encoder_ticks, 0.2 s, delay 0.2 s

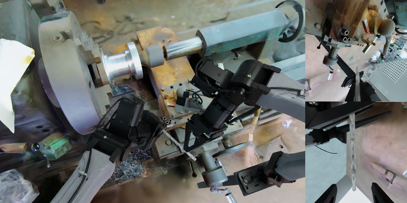R joints 37 87 79 -77 -44 23, 148 -50 340, -37 59 -71, 12 -73 -67, 56. L joints -41 84 57 -24 28 -82, 238 5 278, 12 -71 -69, 46 -58 67, 7. Camera 67 93 893, 39 -12 -91, -30 -95 0
2466,3036,2949,1170,1552,2309,56,1581,2999,2701,1771,2365,1120,7

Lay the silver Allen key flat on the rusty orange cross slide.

2510,3028,2890,1287,1555,2383,57,1581,2999,2701,1771,2365,1120,0
